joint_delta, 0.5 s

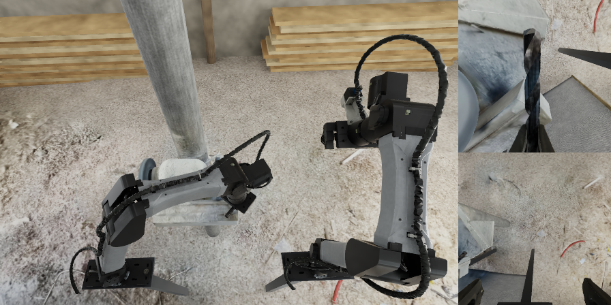R joints -12 76 98 -85 -6 -11, 270 -349 1538, 46 2 -89, 0 -100 -1, 93. L joints -66 118 98 -63 -5 -24, 189 -71 1317, 13 -7 -99, -65 -76 -3, 12. Camera -100 -45 2079, 53 0 -85, -3 -100 -2

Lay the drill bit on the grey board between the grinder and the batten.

L513592643430465228488
